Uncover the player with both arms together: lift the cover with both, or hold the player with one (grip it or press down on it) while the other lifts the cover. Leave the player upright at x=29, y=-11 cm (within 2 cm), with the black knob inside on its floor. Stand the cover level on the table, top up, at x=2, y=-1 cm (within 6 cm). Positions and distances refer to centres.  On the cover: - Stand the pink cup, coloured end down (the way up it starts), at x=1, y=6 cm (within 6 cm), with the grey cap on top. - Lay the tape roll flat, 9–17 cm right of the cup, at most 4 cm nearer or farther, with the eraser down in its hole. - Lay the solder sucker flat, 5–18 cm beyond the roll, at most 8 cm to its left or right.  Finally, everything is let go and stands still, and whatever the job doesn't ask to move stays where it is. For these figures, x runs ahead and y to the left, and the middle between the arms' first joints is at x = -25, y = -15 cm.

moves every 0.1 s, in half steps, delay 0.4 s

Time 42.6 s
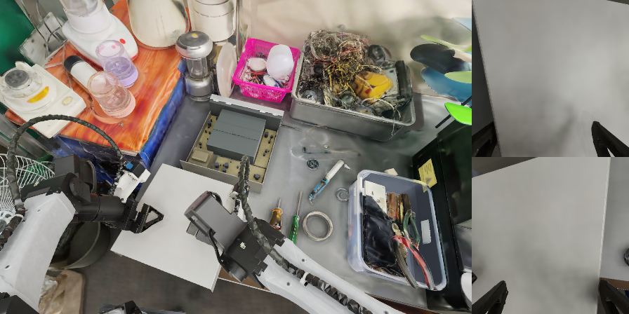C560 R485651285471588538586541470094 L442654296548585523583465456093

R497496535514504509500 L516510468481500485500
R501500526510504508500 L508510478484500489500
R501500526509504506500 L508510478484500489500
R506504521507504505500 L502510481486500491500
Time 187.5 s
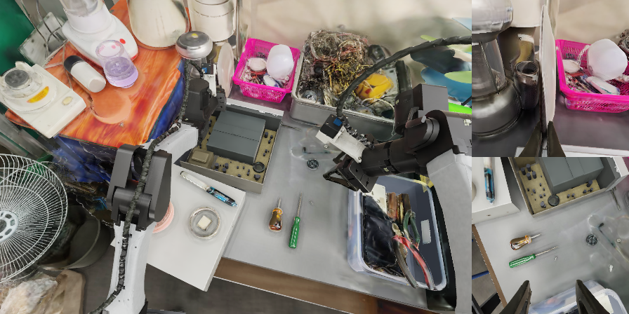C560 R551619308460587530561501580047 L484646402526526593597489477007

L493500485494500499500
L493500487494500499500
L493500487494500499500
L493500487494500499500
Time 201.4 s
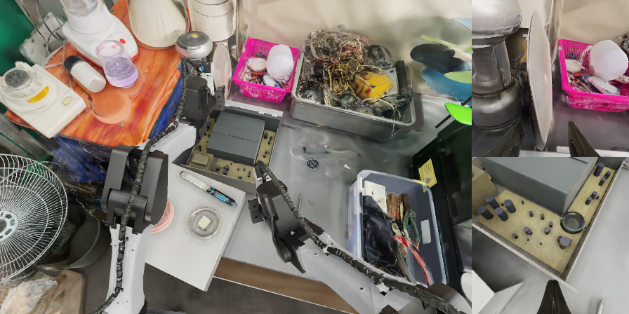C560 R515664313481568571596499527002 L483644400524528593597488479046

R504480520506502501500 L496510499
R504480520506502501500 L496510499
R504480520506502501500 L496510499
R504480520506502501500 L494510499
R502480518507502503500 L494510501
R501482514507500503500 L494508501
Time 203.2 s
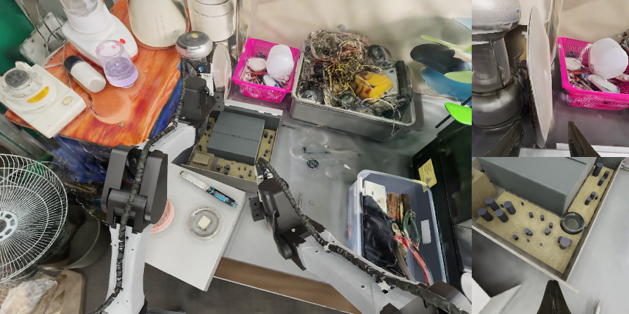C560 R516663314481568571596499527001 L482645400525529592597487478046

R498486509507500503500
R496486509507500503500
R496488509
R496488509
R496488509 L500500500500502500494
R497488507 L500500500500502500494
R497488507 L500500500500502500488
R497490507 L500500500500500500488
R497490505 L498500500500500500488
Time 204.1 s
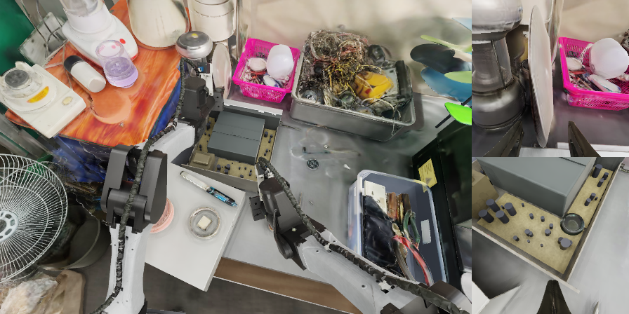C560 R516663314481567571596499527001 L482645400525529592597487478046

R497492505 L498500500500500500488
R499492504 L498500500500500500488
R499492504 L498500500500500500488
R499492504 L498500500500500500489
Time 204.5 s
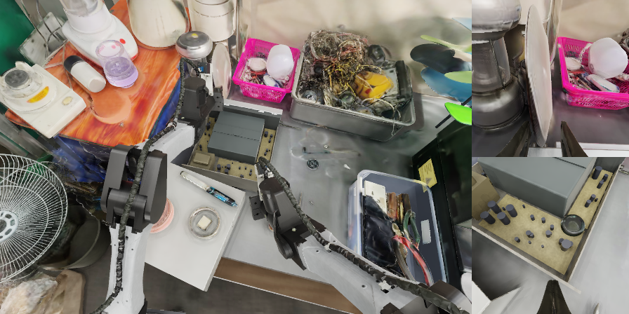C560 R516662315480567572596500527001 L482645400526529592597487477030

R497492505 L500500500500500500491
R497492505 L500500500500500500494
R499492504 L500500500500500500495
R499492504 L500500500500500500495
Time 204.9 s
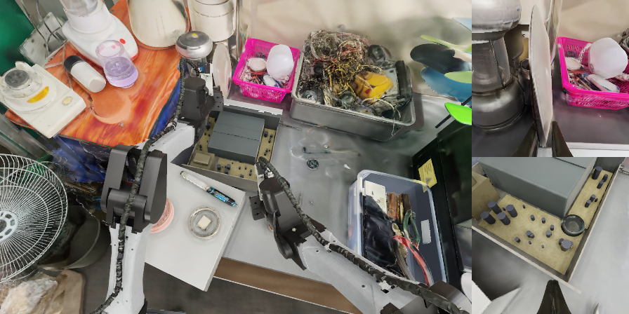C560 R516662315480567572596500527001 L482645400526529592597487477012

R499492504 L498500500500498500495
R499492504 L500500500500500500504
R499492504
R499492504
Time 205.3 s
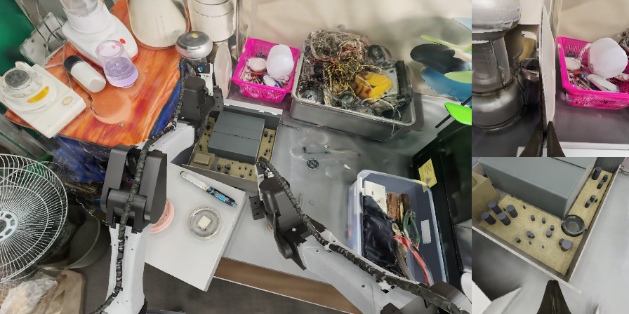C560 R516662315480567572596500527001 L482645400526529592596487477006

R499492504
R498494502
R498494502
R498496502 L502500500500504502500
L506500499500508502500
L508500498500510502500
L512500498501514504500
L514502497501516506500
L516502497501518506500
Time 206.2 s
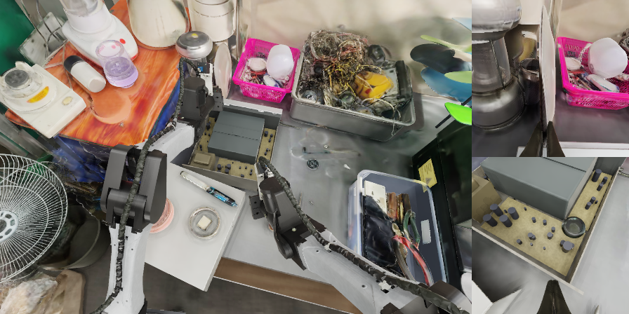C560 R516662315480566572596500527001 L482645400526529592596487477006

L516502497501514506500
L516502497501512504500
L516502497501508504500
L516502497501508504500
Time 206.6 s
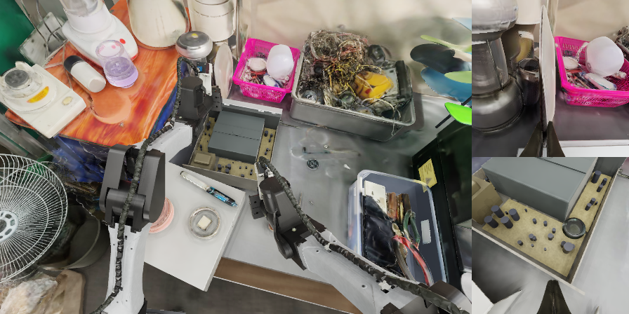C560 R516661316480565573596500527001 L482645401530529591595487473006

L514502497501506504500
L514502497501506504500
L514502497
L514502497
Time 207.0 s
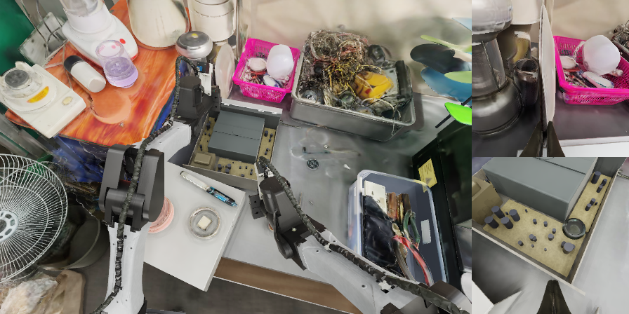C560 R516661316480565573596500527001 L482645401532529590595488470006

L512502498
L512502498
L510502498
L510502498
L510502498
L508502498
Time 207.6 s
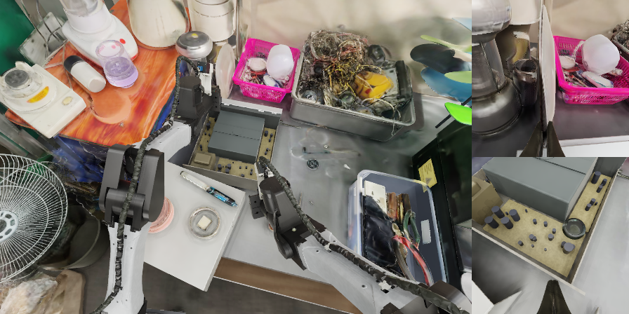C560 R516661316480565573596500527001 L483645401533529590594488469006

L504502497
hold
hold
hold
